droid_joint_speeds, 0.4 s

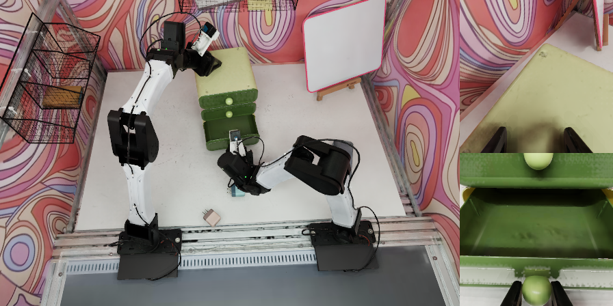R joints 61 117 50 29 47 29, 317 23 41, 90 12 -42, 14 -99 0, 24. L joints -14 123 119 -36 30 24, 543 80 244, 52 -64 -56, -78 -62 -1, 51. Camera -188 39 933, 47 0 -88, -4 -100 -2

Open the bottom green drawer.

[0.11, -0.11, -0.05, -0.24, 0.02, 0.17, 0.87, 0.00, 0.00, 0.00, 0.00, 0.00, 0.00, 0.47]
